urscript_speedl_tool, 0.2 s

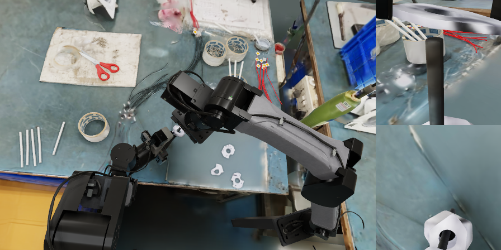R 70 575 247, -14 95 27, 71 29 -64, 43. L 44 653 247, 79 6 62, 61 11 -79, 7. Camera 744, 12 91 39, 99 -13 0

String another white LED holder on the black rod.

speedl(in_tool([0.001, 0.002, -0.001, 0.02, 0.01, 0.00]), a=5) # right
rq_move(150) # right
speedl(in_tool([0.000, 0.000, 0.000, 0.00, 0.00, 0.00]), a=5) # left
rq_move(255) # left
